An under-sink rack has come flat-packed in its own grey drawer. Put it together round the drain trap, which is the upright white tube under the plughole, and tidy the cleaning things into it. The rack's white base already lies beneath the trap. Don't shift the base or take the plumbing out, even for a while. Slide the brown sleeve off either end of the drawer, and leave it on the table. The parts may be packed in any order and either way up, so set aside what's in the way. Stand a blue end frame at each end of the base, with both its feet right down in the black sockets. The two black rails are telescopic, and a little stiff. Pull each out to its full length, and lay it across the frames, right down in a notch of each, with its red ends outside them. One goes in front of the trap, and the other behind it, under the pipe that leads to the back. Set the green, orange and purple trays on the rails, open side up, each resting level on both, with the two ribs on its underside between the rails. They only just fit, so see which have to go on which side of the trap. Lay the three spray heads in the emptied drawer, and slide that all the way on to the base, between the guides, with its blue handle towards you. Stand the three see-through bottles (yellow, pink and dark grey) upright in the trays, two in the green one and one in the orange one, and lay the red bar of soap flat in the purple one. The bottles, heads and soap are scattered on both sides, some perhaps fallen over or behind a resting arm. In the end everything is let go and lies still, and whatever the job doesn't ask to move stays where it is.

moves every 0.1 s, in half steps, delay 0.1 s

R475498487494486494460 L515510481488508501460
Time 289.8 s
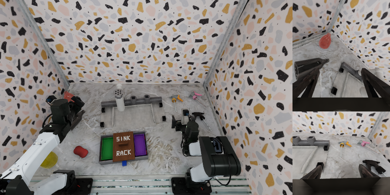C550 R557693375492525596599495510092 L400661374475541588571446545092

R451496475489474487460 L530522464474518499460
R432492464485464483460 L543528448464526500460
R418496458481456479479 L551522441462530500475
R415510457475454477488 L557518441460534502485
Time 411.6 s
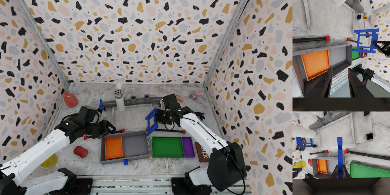C550 R517680363457581539589546503010 L459679342559574532577436507034

R496478572507490482491 L508496500506510496500
R500480572505490478491 L508496500506508496500
R496478570505490482491 L506496502506508498500
R498480578505492480491 L506496502504504498500
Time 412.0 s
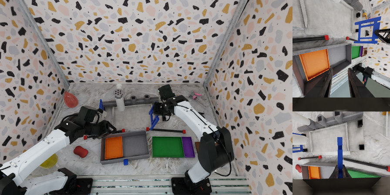C550 R518680374470587539595530507010 L460680341561574530576435504034

R502484578503492476491 L504496504
R498484568503492482491 L502496504
R502488568505492478491
R505492558503492474491
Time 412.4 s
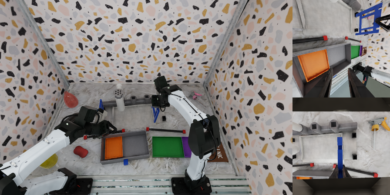C550 R520679386484591539599513511010 L460679341562573530576435502034

R501490552503494480491
R502498544501496490491
R508504530
R504504530500498506491
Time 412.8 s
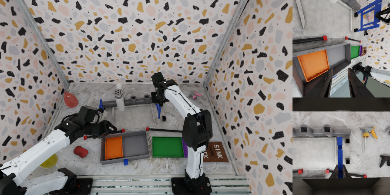C550 R523680393497592539599498513010 L460679341562572530576435502034

R502500532503498510491
R496496532505498512491
R490494531505498512491
R486494531505498514491
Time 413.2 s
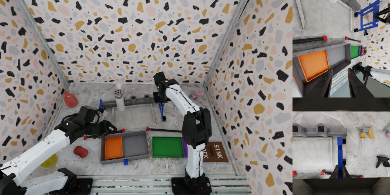C550 R527682395499593538599495514010 L460679341562572530576435502034

R486494533505498514491
R488496533505498514491
R486494529505500514491
R481490525505500516491
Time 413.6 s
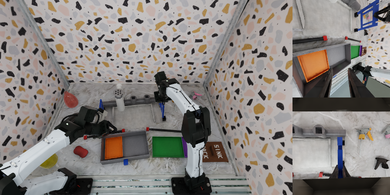C550 R529683397500593538599494514010 L460679341562572530576435502034

R477488521507500516491
R477488519507500516491
R477488519505500516491
R477488519505500516491
R477488517505500516491
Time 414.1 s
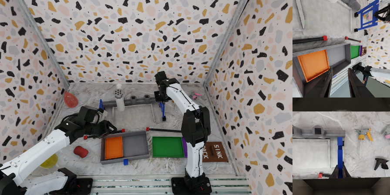C550 R529683398500592538599494514010 L460679341562572530576435502034

R481494511503498514491
R486498505501500510491
R492500502
hold
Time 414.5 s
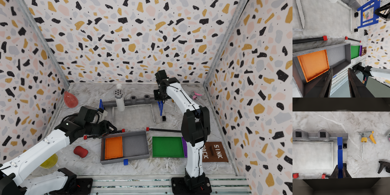C550 R526682400494592539599500515010 L460679341562572530576435502034

hold
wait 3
R514502495
R524502493502500498491
R527504488
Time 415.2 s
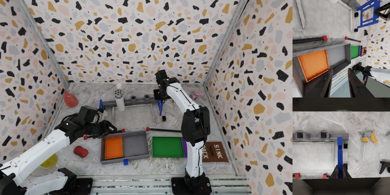C550 R526682400493592540599501514010 L460679341562572531576435502034

R523502485
R517490483
R517480483506498500491
R523478481508498500491
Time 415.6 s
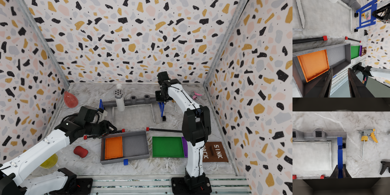C550 R529686400494592538599502513010 L460679341562572531576435502034

R527478480506500498491
R529478480506500496491
R529480484506500496491
R527482484504500494491
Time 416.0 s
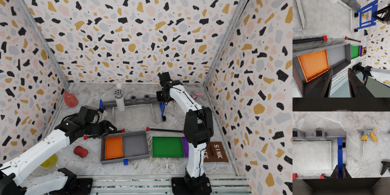C550 R530685399491591540599504513010 L460679341562572531576435502034

R525484485504500494491
R523484487504502492491
R523484487504502492491
R523484487504502492491
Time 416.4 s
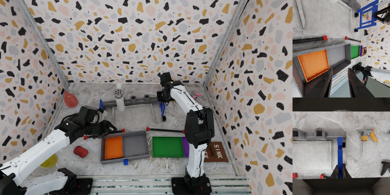C550 R530685399491591540599504514010 L460679341562573530576435502034

R521486487502502492491
R516490491
R500498494
R490504495
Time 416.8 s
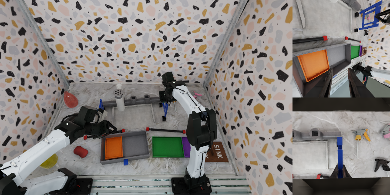C550 R535682398495591542599500511010 L460679341562573530576435502034

R488504497
R490504497
R492504498
R494504498
R494502498
R494502500
R494502500
R496502500
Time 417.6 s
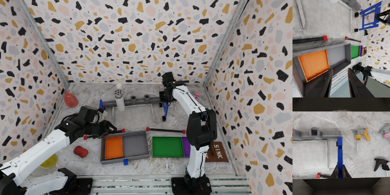C550 R535683397496591542599499512010 L460679341562573530576435502034

hold
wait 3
R492502500
R486500499
R482500497
